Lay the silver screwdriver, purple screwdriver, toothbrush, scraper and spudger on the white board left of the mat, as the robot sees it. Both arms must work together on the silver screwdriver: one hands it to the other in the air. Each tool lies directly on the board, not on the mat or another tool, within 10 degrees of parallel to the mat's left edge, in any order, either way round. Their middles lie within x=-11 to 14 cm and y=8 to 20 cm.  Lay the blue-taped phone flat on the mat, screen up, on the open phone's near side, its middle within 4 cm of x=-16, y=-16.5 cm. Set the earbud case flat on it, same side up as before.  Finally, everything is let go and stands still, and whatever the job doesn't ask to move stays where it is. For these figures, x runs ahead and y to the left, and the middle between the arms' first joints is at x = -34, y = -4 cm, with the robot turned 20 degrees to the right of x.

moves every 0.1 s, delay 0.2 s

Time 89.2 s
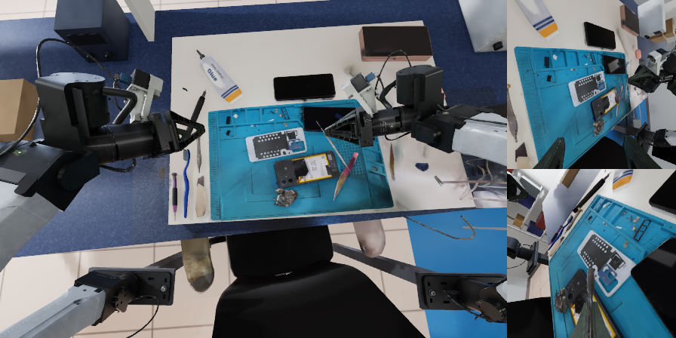C578 R543629300408540501532572561004 L469607291569563536569427496056

R501464485475513517497 L532520487489499483500
R501466485474513517497 L532522488488499483500
R499468486474513516497 L532528487485500483500
R497471489474514516497 L531530487484500484500
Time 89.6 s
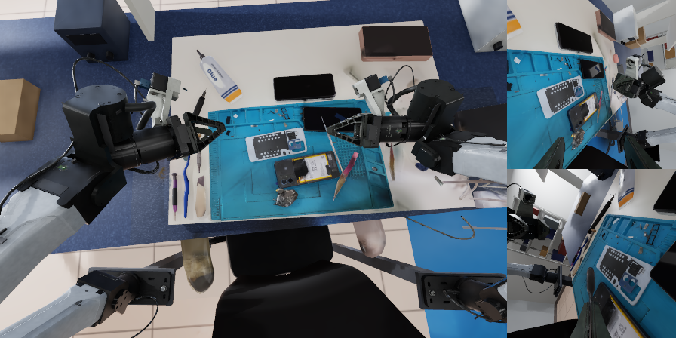C578 R543623298403521511523589540004 L482605291581545538552415492056

R493473489475514516497 L531530487484500484500
R490477491476515516497 L531529487485500484500
R490484494477516515497 L530530488485500485500
R490490497480514513497 L528532489484499486500
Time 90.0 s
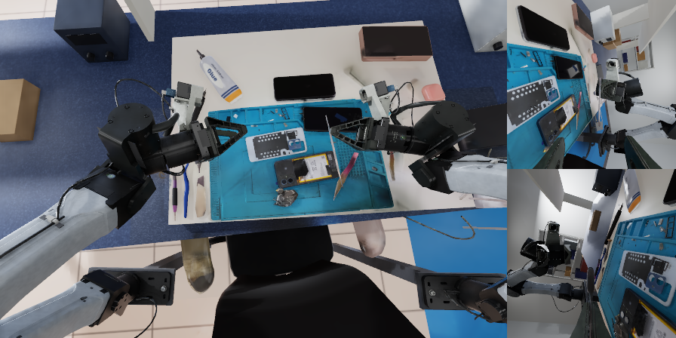C578 R542618296402509520513597521004 L492607290588530536535407491056

R491497499482512510497 L527532492484499487500
R492501500487508507497 L527532494485498489500
R492499498493505504497 L527532496485497491500
R491497497497503503497 L527528497487496492500
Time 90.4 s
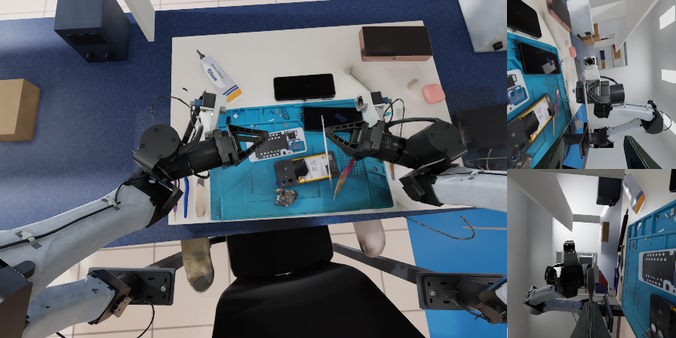C578 R538617295405501532502600502004 L504608287594513530516402492056

R489493496500502503497 L527523501489496493500
R488492497502501502497 L529516504492495494500
R488490498503501502497 L529513506494495494500
R490486499504500503497 L519511506495495496500
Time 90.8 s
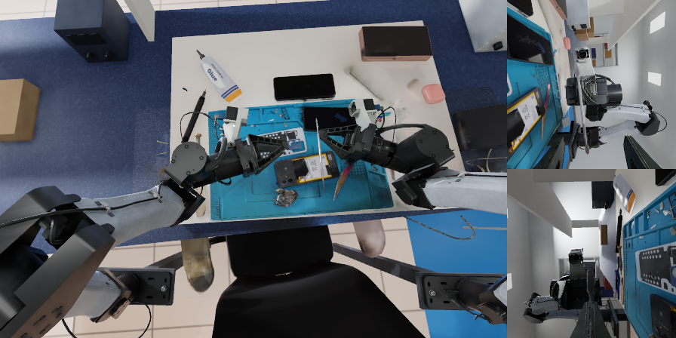C578 R535621294406503535501600495004 L514614285596507528507400499056

R492483500505500503497 L516512506494495498500
R494480500505500503497 L515510506495495499500
R494479500506500504497 L517509505496496499500
R494479499506499504497 L512512504496497500500
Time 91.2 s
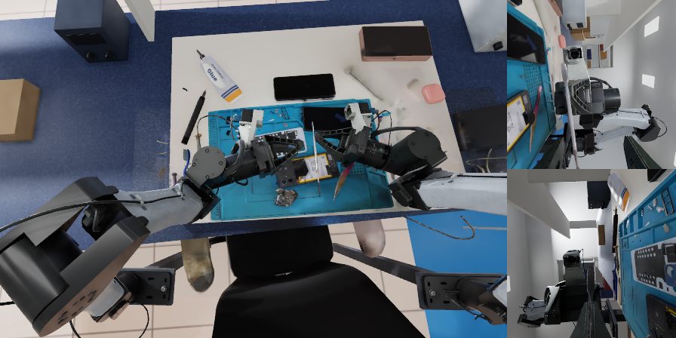C578 R534623294407504535502600493004 L523614285596502529502400501056

R494479499506499504497 L509514504496496501500
R495483499504499503497 L508514504496496501500
R497486499503500502497 L509513503496497501500
R499488500503500502497 L509514503495497502500
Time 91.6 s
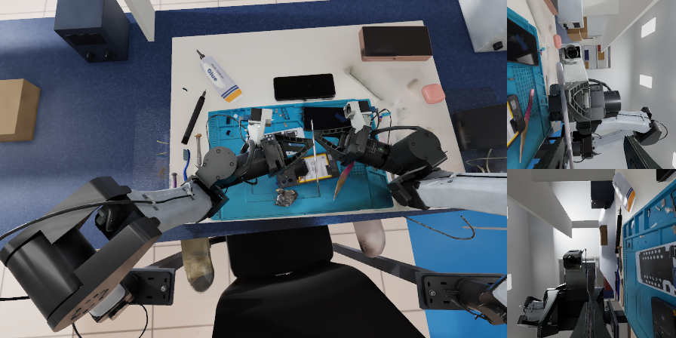C578 R533622294406502535501600495004 L527614285596501529501400500056

R500488500503500502497 L509514504495497502500
R500489500 L509513503496497501500
R500491500 L507513503496497501500
R500494500 L503515503496497501500
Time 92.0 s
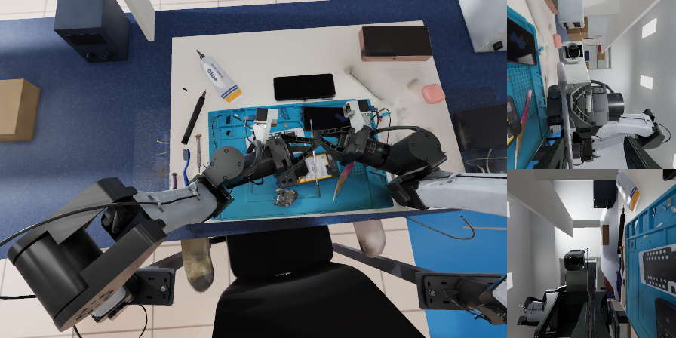C578 R532620294406501535500600497004 L530614285596501529501400501056

R500497500 L501515503496497502500
L500515503496497502500
L500513502496498501500
L500513502496498501500
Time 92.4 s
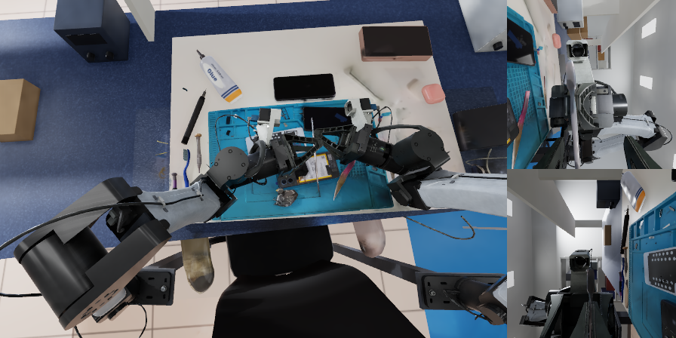C578 R532619294406500535499600498004 L531614285595501530501400501056

L500511502497498501500
L500506501
hold
hold
